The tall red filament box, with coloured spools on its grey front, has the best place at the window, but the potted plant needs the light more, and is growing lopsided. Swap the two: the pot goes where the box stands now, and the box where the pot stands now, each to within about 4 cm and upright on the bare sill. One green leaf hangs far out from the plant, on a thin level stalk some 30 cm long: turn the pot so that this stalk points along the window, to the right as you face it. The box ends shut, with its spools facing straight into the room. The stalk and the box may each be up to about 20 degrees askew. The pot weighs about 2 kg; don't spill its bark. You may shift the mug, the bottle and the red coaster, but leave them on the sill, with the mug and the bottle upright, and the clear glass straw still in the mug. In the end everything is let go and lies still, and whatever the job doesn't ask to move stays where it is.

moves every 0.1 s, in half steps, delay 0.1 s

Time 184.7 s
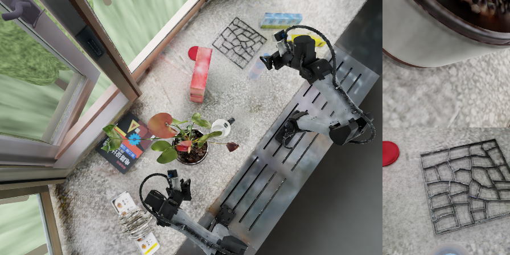C579 R585722377450561561579503561092 L499758239529576558590457511032

R452518476472518475500 L525484477468442509500
R454530480470524472500 L516486488470438512500
R455528481473528472500 L507486493474434515500
R453526478476532477500 L501484497475432516500
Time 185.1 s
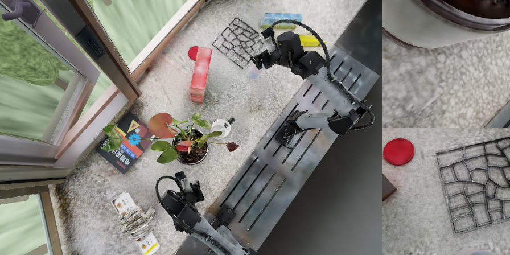C579 R571720374457571556581502559092 L508755238518584551585461534032

R450526477479536482500 L491482501479430518500
R476530482485532484500 L477488501486442519500
R472532482486532490500 L472482504491440523500
R466532481487534491500 L472472508494436528500
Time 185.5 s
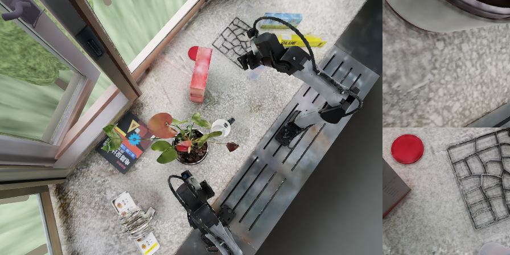C579 R561720372464575555586504550092 L512755238508590542576467556032

R471526485491528494500 L473470513498448527500
R460530483492530495500 L469460518504444533500
R458532482492534498500 L464456521508438535500
R466526488496530498500 L467460519510448534500
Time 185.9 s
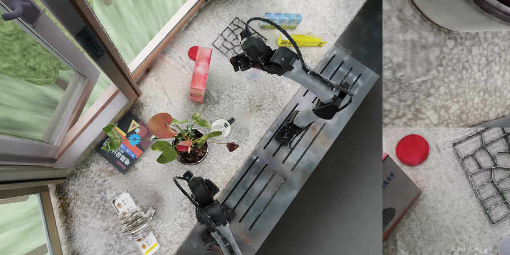C579 R551721369468576556591509541092 L516754240496594535568477570032

R459530484496530500500 L463456524517446537500
R461532484497534502500 L459454524521440541500
R444528483499538506500 L463450535529442548500
R437534479498538508500 L459446540536442553500
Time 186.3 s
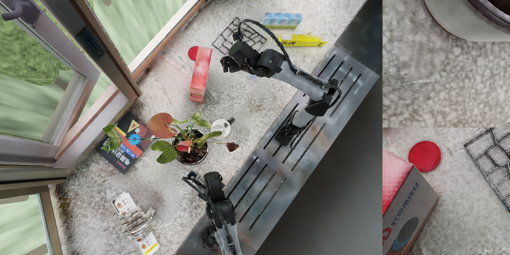C579 R540722366468575558594516530092 L518753241480593532560486579032

R442538480500540507500 L449446547543440556500
R450538485500540507500 L448446548545442555500
R473530491501532502500 L448452541541450545500
R480528494502530499500 L451454534541456542500
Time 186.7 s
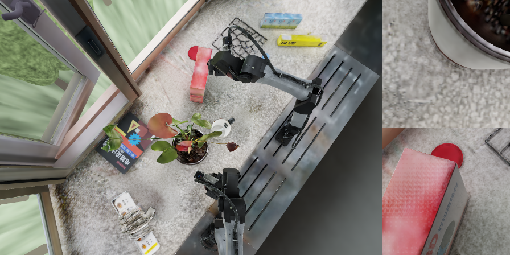C579 R528724363469572561595526517092 L517750246458584534549489587032

R486528493501526497500 L454454532539460539500
R481528493502524496500 L460458530538464537500
R486536490503520493500 L465462527534468535500
R495536492502518492500 L466460524535470532500
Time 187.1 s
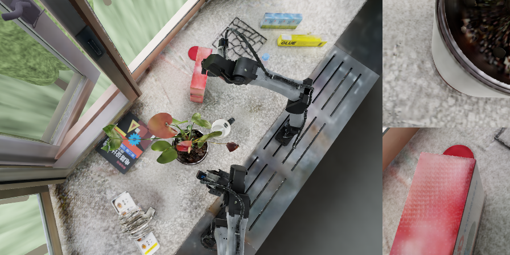C579 R523724362470571564594533509092 L515749249445576535541488591032

R498534494502518489500 L466460522534472531500
R500530496502516489500 L468462521533474529500
R498530494502514489500 L470462519533476529500
R503534493503512486500 L472462520531478530500
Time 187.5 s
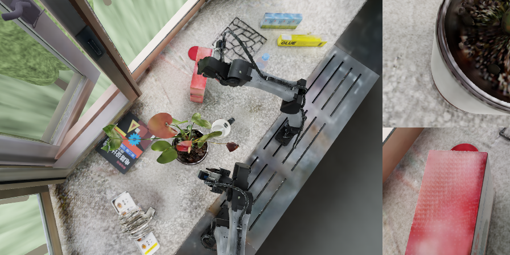C579 R520725361470570565593536504092 L514747251437570534536487592032

R501534494503512486500 L474462519531478530500
R504532495503512486500 L475464516528480525500
R509532496502510485500 L474464512527482520500
R515534497503508482500 L473462510526486519500
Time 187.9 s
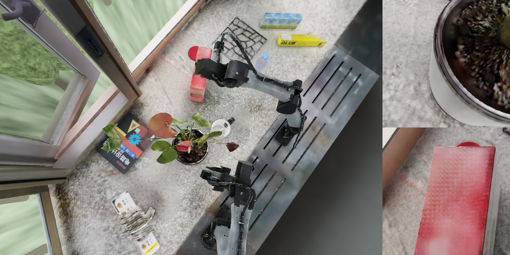C579 R517725360471570566592538501092 L513747252432565533533486593032

R518532498503506482500 L476462511525488517500
R516532499504506483500 L478464510522490516500
R515532497504504483500 L478464510524490515500
R513530499504504483500 L481468507520490513500
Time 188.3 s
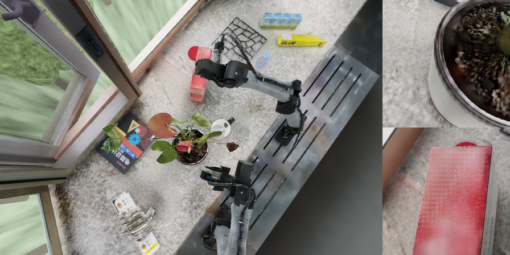C579 R518726360473569567593537499092 L512746253430563535531483593032

R511528498500502486500 L482474502515492512500
R507520500501502490500 L486480500509494511500
R506508501 L489488498505496508500
R503496501 L493494497
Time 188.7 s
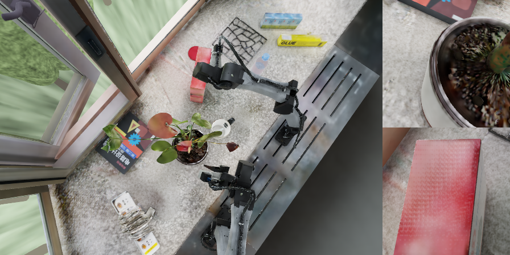C579 R519730360479571567595530498092 L510742254426557537529478593032

R502494499
R502494499
R499494498
R499492498
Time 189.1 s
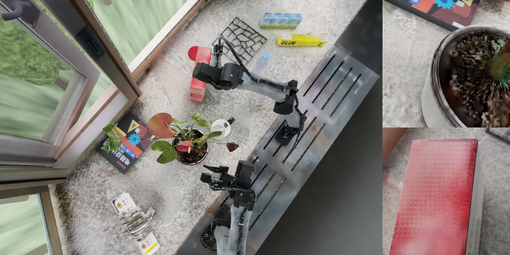C579 R519731360480571567596529498092 L510742253425555537529478593032

R499488498
R499488498
R499488498
R497488499
R491498504499502503500 L486506504498490501500
R485508510498504504500 L472512508499480503500
R478518514497506502500 L460516511499472506500
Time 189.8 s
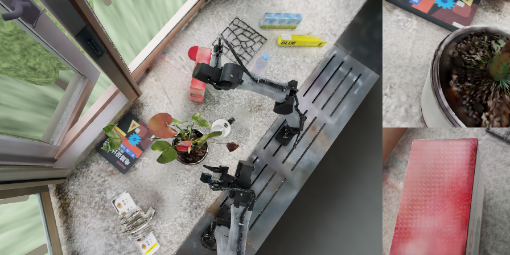C579 R519728360478570568595532498092 L509743253424556534526478594032

R475544516495508496500 L453512516503468508500
R476564518494508490500 L454502520505466508500
R480570517492508488500 L452496521509466511500
R488564515495508489500 L454498520509466511500
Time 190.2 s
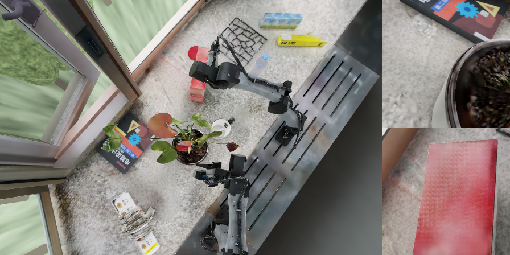C579 R514731361479570568594533495092 L501747255418554520511480597032

R493558512495508489500 L456502514506468510500
R498556508496506491500 L465504513505474508500
R499554510496506491500 L475506509504482507500
R499554510496504491500 L482510505502488506500
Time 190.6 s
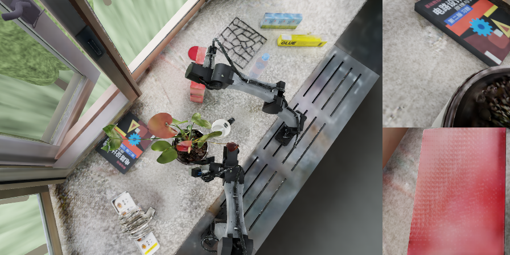C579 R513737362482572567595531493092 L496749256414551510499478598032

R496550512497504492500 L486512504500492504500
R503548508497504492500 L489516505500494504500
R509548506496506491500 L493520504
R522542505496508491500 L494524502
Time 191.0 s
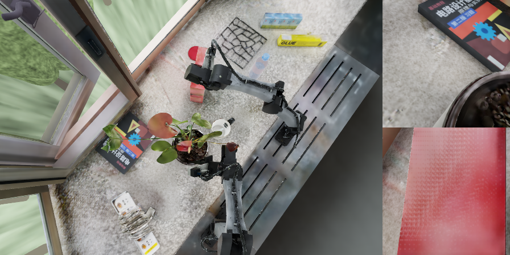C579 R513741362484573567595529491092 L495750257414550509497477597032

R528524503498508494500 L494528502
R527516504498506494500 L494522502
R527498504499506498500 L495520503
R533496503500506496500 L495518503
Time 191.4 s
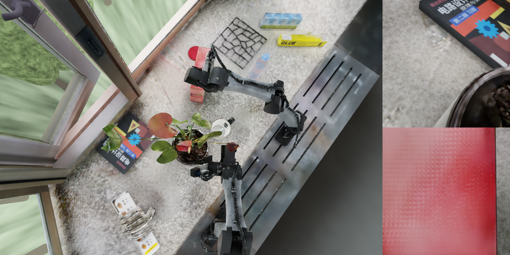C579 R514744361486574566595528489092 L495753257414550509496476597032

R540498503498508494500 L494518502
R537498502498506494500 L494516502
R538500504499506491500 L494512502
R540502503499506491500 L496510500
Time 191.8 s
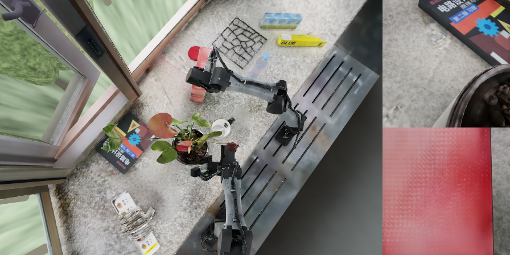C579 R516744361486574566595529487092 L495754257414549509496476597032

R543504504498508489500 L494510499
R538504504498506489500 L494510499
R532504506498506489500 L494508499
R532506506498504489500 L496504498
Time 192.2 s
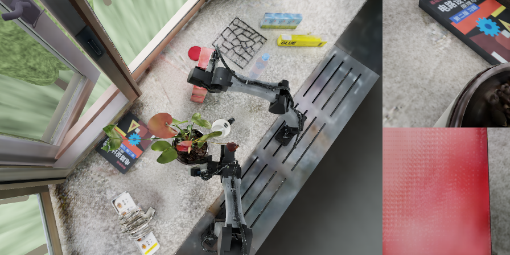C579 R518744360487574566594530486092 L494755257413548508496477597032

R530506507498504489500 L498502497
R530506507500504488500
R530506507500504488500
R528506506500504488500
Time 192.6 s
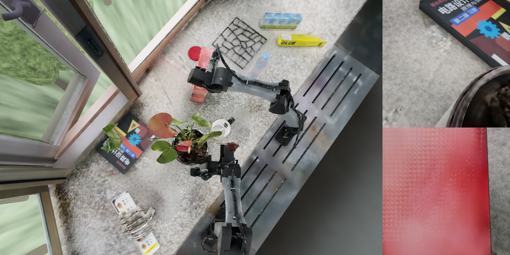C579 R518744360487574566594529486092 L494755257413548508496477597032

R525506505498504489500
R519506507497502492500
R510506505
R499504503
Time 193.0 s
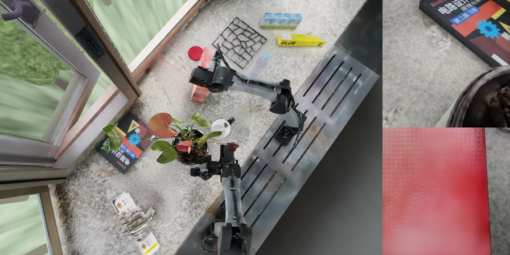C579 R522744361493575566596524483092 L494755257413548508496477597032

R493500500
R489500498
R489500498
R489500498
R489498498
R492500498
R492500498
R493500497
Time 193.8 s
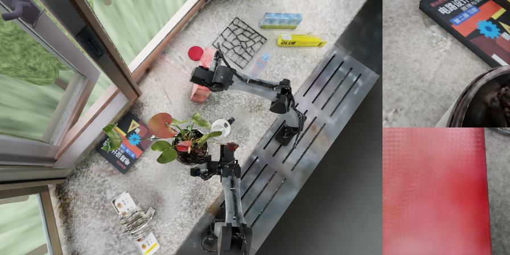C579 R522744361493575566596524483092 L494755257413548508496477597032

R493500497
R496500498
R496500498
hold
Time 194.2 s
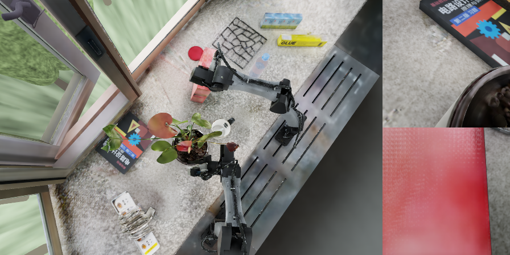C579 R522744361492575566596524483092 L494755257413548508496477597032

hold
R499500498500500500460 L499502503499500498468
R499500498500500500460 L500502507499500498468
R503502498501500497460 L500506504493500497486
R506502498500500496460 L506512510494502494493
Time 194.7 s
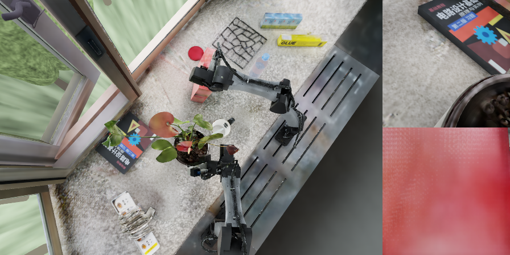C579 R521744362491574566595526484068 L493753257412546508495475597008

R506502498500500496460 L506512510494502494493
R506502498500500496460 L506512510497502495493
R509492499 L506512510498502494493
R513480499 L506512510498502494493
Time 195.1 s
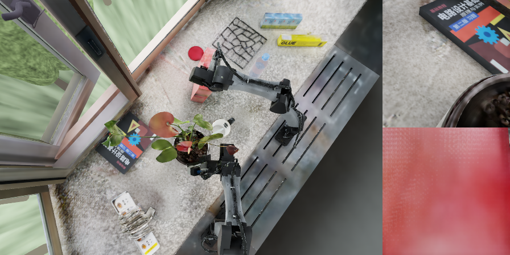C579 R521744362491574566595526484067 L493753257411546507495477597008

R515470497 L506512510498502494493
R517462496 L506512510498502494493
R516454499 L506512510500502493493
R512450504505504504490 L506512510500502493493
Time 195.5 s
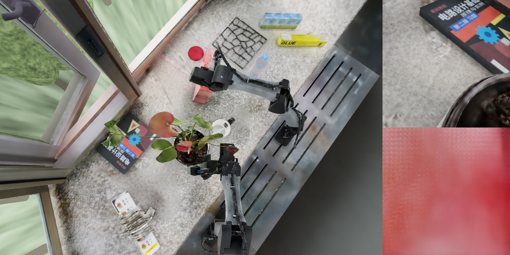C579 R523744360494577563597520485067 L493753257411546506495478597008

R506446506506504510490 L506512510500502493493
R502440511510506515490 L506512510500502493493
R499434513512506516490 L506512510501502494493
R499428513512506519490 L506512510501502494493
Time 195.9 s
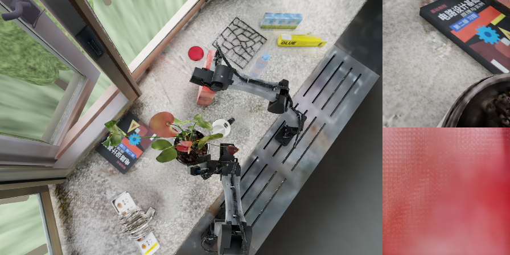C579 R524743359497579561598515485067 L493753257411546506495478597008

R498426515515506519490 L506512510502502492493
R494428520516506521490 L505512508500502493493
R491430523520506523490 L506512510501502494493
R487430525521506525490 L506512510500502493493
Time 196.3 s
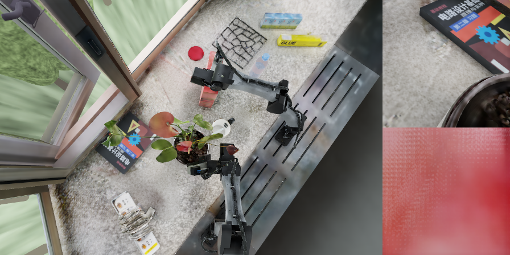C579 R526743357499581559598512485067 L493753257411546506495478597008

R486430526521508525490 L506512510503502493493
R486430526521508525490 L505512508503502493493
R486430526521506525490 L505512508503502493493
R486436526520506523490 L505512508503502493493
